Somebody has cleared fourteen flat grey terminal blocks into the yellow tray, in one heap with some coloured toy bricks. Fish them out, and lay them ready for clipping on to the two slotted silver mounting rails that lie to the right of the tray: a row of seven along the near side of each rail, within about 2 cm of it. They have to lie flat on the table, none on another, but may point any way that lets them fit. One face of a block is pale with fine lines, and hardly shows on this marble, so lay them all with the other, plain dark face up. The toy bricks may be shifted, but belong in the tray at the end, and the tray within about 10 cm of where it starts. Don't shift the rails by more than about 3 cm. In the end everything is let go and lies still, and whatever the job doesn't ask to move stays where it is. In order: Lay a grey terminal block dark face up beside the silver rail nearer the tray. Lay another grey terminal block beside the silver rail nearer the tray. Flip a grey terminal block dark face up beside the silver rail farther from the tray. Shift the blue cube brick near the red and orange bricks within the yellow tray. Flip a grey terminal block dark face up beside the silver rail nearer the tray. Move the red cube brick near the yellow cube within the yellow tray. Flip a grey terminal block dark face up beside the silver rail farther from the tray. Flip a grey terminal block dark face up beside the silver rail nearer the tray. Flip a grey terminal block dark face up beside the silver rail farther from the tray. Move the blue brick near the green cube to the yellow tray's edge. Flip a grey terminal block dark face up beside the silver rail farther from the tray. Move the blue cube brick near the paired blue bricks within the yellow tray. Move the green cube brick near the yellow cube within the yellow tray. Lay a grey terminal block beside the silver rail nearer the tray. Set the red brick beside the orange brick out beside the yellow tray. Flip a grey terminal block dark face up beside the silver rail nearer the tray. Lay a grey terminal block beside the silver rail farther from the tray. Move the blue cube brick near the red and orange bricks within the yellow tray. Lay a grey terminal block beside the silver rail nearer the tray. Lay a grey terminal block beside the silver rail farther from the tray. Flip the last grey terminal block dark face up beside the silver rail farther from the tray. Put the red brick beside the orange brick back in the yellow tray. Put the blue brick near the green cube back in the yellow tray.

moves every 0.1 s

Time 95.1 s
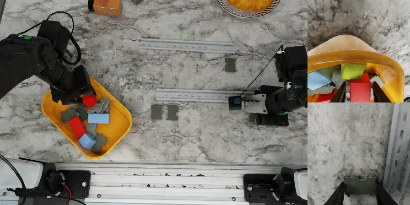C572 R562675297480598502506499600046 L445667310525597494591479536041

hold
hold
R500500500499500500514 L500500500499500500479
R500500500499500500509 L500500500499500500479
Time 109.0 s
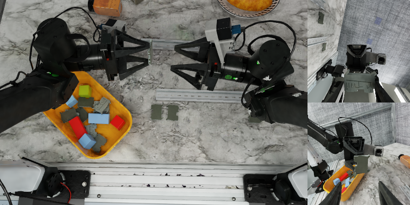C572 R504623318402493519517528594055 L491623320600505507503405530046

R495484503505503506500 L504489501503502496490
R497486502504503505500 L502490501504501497490
R498488502504503505500 L501492502504501498490
R498489501504502504500 L501494501503501499490
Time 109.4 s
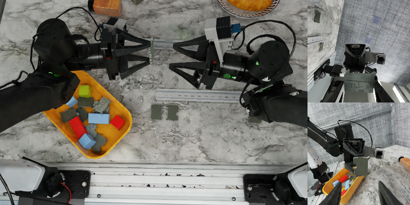C572 R504622318402491520517528595055 L492622320600503507501404529046

R498490501504502504500 L501495501503501499490
R498491501503502503500 L501495501503501499490
R499493501502501502500 L501495501503501499490
R500497501 L501496501
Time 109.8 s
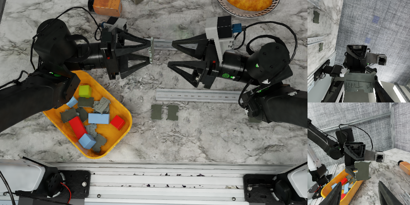C572 R503620318403488521517525595055 L492622320600503507501404528046

L501496501
L501497500
hold
hold
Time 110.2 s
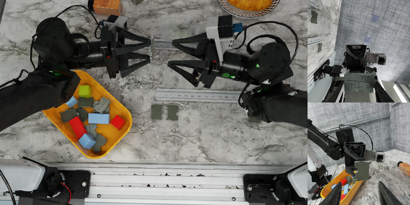C572 R503619318403487521517525595055 L492621320600502506500404526046

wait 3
R491502503
R484503506500498499500
R484502507
R485502506501499499500
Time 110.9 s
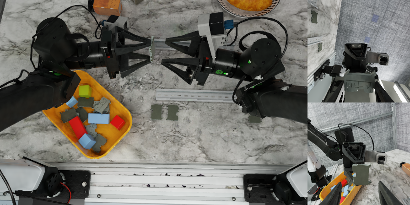C572 R499620320403487519515525596055 L492621320600502506500404526046

R487503505
R486503504502499499500
R490503504
R492502503
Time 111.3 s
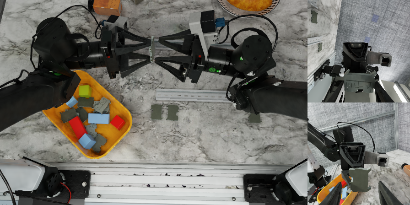C572 R496621321402487518514524596055 L492621320600502506500404526046

R492501502
R490501502
R492502502
R493502502
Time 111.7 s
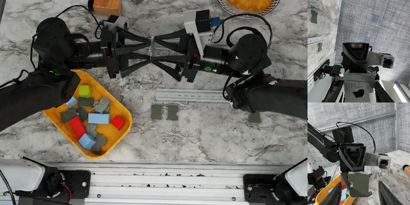C572 R494620322402487517514524596055 L492621320600502506500404526046

R493503502
R494502501
R496502501
R498502501
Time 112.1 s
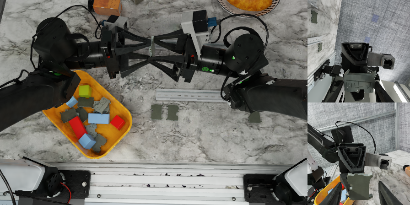C572 R492621322402487517514524596055 L492621320600502506500404526046

R499501501
R498501501500500499467
R499501501500500499467
R499501500500500500481
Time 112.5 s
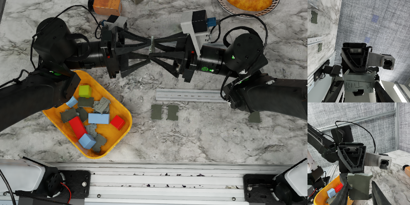C572 R492621322402488517514523596034 L492621320600502506500404527046

R499501501500500500488
R499501501500500500488
R499501501500500500488
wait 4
L500499499500501500516
L500499499500501500516
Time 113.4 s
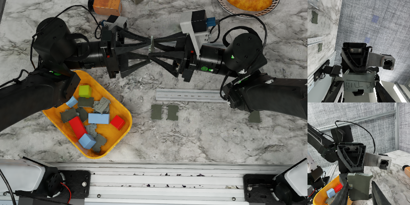C572 R492621322402488517514523596034 L492621320600502506500404527055

L500499499500501500512
R502498499
R502497499 L499499502
R502497498 L499499502
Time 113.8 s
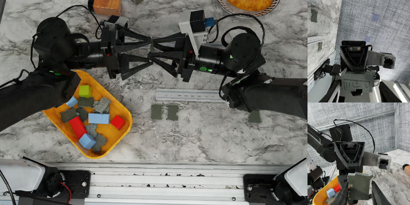C572 R491622322402488518515524596034 L492621320600502505501404527061

R511501500500500500490 L490503501
R520505501 L482507500
R525512502495505495490 L477511497503497505500
R528517503490509490490 L474516494507493509500
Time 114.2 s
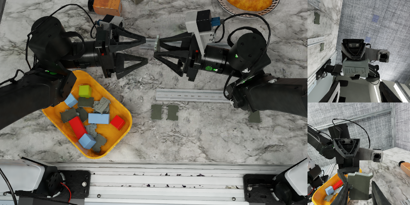C572 R496624324403491521518527595034 L488621321600503507502403525061

R525518502486511486490 L476518490510493514500
R524520506485513484490 L476522489511493517500
R525531510482515482490 L476530492509492521500
R525541511479516480490 L476533494508492523500
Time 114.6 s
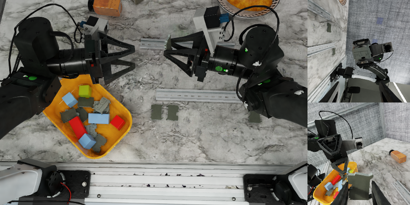C572 R502626325406506532532534588034 L482624317598516514514402511061

R526543510478517479490 L476531494508494525500
R526539510480517479490 L476529493509496526500
R526532511481517480490 L475529491509498527483
R526528512483517481490 L474530489508500527483
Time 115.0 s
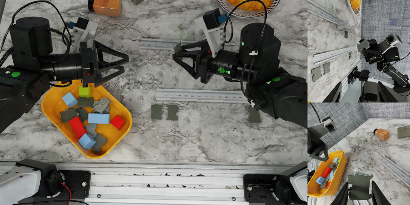C572 R508636328415531543553543573034 L476629316592535520535407500050

R527527511483516481490 L473529488507502527490
R528527509483516481490 L473528488506504528500
R529526509483516481490 L473526487506506528500
R529525508483516481490 L472526487505507528500
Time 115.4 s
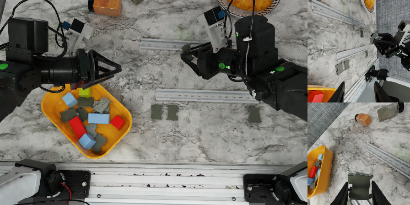C572 R514643331430553548571543556034 L470634314582554521557418489045

R529526508482517481490 L472527486504509527500
R529529508481517481490 L471528486503510527500
R529532506480517482490 L471528486501512526500
R529532504480517482490 L471527486501513526500
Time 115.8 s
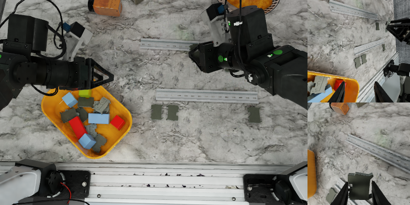C572 R520650334448571547585536538034 L464640312569570518572435476045

R530530504480518482490 L471525485500514525500
R529528504481518482490 L471524484500515524500
R529527504481518482490 L471523484498517523500
R530527503481518482490 L471523485498518523500
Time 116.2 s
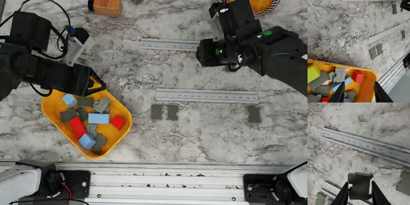C572 R526657338468586540595526519034 L457645310555583511580453462045

R530527502480518482490 L471522484497519522500
R530526501481518482490 L471521483496519521500
R526519498485514486490 L477516485496514515500
R524518496487512488490 L484515488496509510500
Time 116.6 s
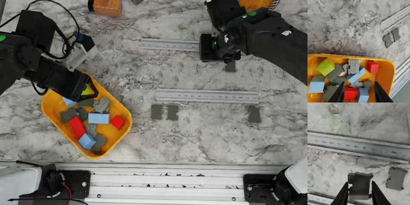C572 R532663340487595529599513502034 L451650308541591504579466448045

R522516495488511489490 L489515491496504506500
R520516498489510490490 L492516492496501504500
R518515498490509491490 L493517491495500503500
R515511496492507493490 L493516491495499502500
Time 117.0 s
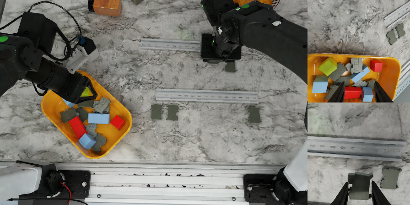C572 R535667341496598522600505495034 L450651307539592503578469445045

R512509495494505495490 L494512492495499502500
R510510495496504497490 L494510492495498502500
R509511496497503498490 L495510492495498502500
R508514496497503498490 L495510492495498502500
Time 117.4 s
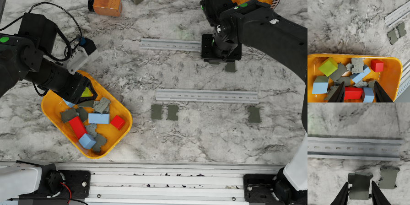C572 R536668341498598520600503493034 L450652307539592503577469445045

R508516496497503498490 L495509492495498502500
R508515495496503498490 L495508492495498502500
R509513494496502498490 L496505495496499501500
R509511494497502498490 L498502496
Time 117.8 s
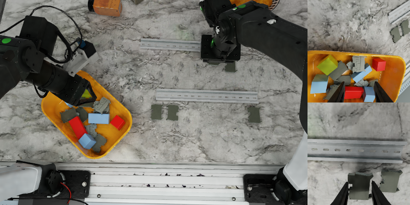C572 R536670341499598520600503492034 L449654306538593501578469447045

R508509494497502498490 L499501497
R509509493497502498490 L500500497
R509509493496502498490 L500500498
R508508494497502499490
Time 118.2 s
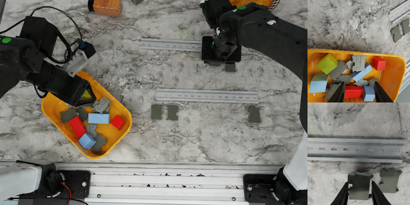C572 R537671340499598519600502492034 L449654306537593499579468447045

R505505496
R503503497
hold
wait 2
R499503500 L504511499501500500500
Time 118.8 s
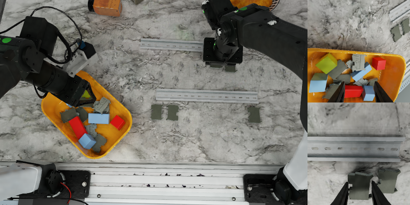C572 R538672339500598518600502490034 L449655306537593499579468447045

R499505500 L508521498
R499505500 L508520499501499501500
R499506501 L510517504503499501500
R499506501 L510515509505499501500
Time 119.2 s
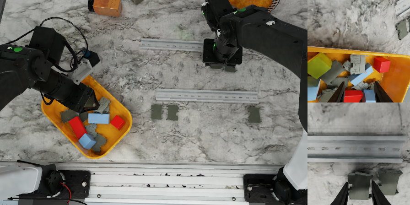C572 R538674339500599517600501490034 L450661303536593497579467448045

R499506502 L509516508504499500500
R499504501 L508515507503499500500
R499502502 L508512508504499500500
R498500502 L508510508504500500500
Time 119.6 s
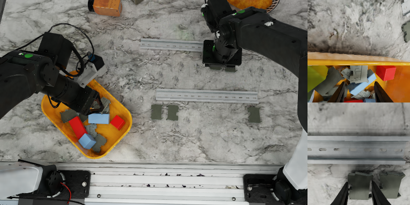C572 R538675339500599517600501490034 L451666303536593498580468449045

R499500502 L507508507503500500500
L506508507
L506508506
L507508505
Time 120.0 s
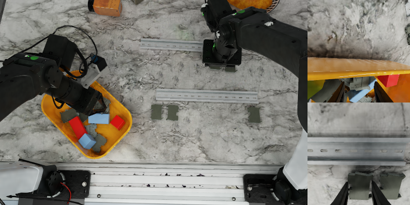C572 R538675340500598518600502490034 L453668303536593498580468449045

L506506505
L505503505
L503501505
L503500504
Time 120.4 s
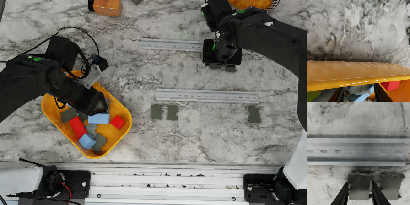C572 R538675340500598518599502490034 L453669304536593498580468449045

L503500503
L503500503
L502500502
L501500502
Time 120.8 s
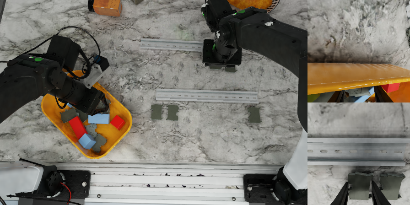C572 R538675340500598518599502490034 L454669304536593499580469448045

hold
hold
hold
hold
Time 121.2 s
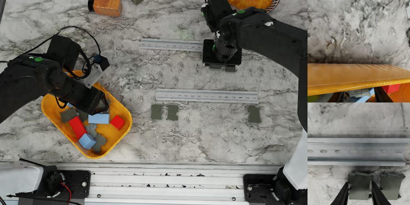C572 R538675340500598518599502490034 L454670305536593500580469448045

R499500499500500500514 L500500500500500500477
R499500499500500500508 L500500500500500500477
R499500499500500500505 L500500499500500500487
L500500500500500500488
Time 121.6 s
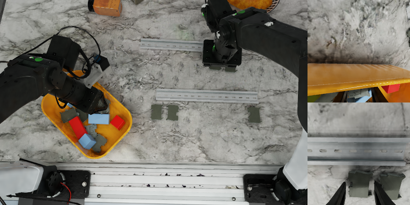C572 R538675340500598518599502490042 L454670305536593500580469448035

L500500500500500500488
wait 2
R499493499 L498491500
R500486499 L496481500
R500472498 L496470500499495494490
R499458498 L498461502499490489490
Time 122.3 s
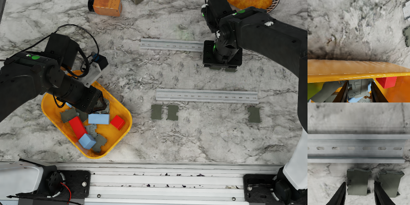C572 R538674338501599515600500490042 L453666305537593500580468450035

R494451498503499502527 L500458502498486483490
R491450497505499503527 L504458500496484480490
R488456493509495508516 L511459501494485477490
R484463490512491512500 L516458503494486476490
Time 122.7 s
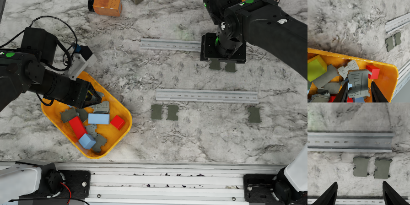C572 R537663337498598520600504492068 L453656305551586504581454464035

R483467489515487515500 L522459506493487474490
R480469493518485517500 L525460507493487473490
R476469497520483519500 L527462509493488473490
R473468500522483520500 L529462511493488472490
